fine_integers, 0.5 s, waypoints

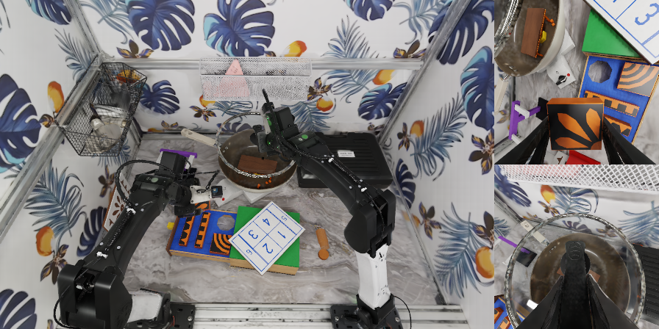R 506 -5 267, 74 30 -60, 33 -94 -7, 32. L 303 203 185, 37 -33 -87, -93 -11 -35, 64. Camera -122 54 902, 62 0 -78, 0 -100 1
50634,-502,26713,-26084,-4025,-12761,3198,30296,20292,18506,-21865,20814,-7941,6378

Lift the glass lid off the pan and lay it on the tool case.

51064,-196,26124,-26163,-4146,-12667,0,30333,20299,18526,-21817,20855,-7927,2252
